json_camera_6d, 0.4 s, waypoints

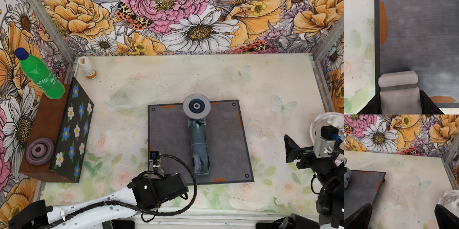R 390 66 715, -12 -68 72, 99 -14 3, 93. L -49 228 826, 3 -1 100, 100 -5 -3, 48. Camera 910, -5 -44 -89
{"right": {"position": [0.390, 0.066, 0.715], "rotation": [-0.083, -0.720, -0.689, 0.990, -0.141, 0.028], "gripper": 0.093}, "left": {"position": [-0.049, 0.228, 0.826], "rotation": [-0.050, -0.999, -0.005, 0.998, -0.050, -0.032], "gripper": 0.048}}

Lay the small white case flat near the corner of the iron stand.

{"right": {"position": [0.390, 0.066, 0.715], "rotation": [-0.082, -0.722, -0.687, 0.990, -0.140, 0.028], "gripper": 0.093}, "left": {"position": [-0.052, 0.221, 0.827], "rotation": [-0.057, -0.998, -0.042, 0.998, -0.057, -0.001], "gripper": 0.004}}
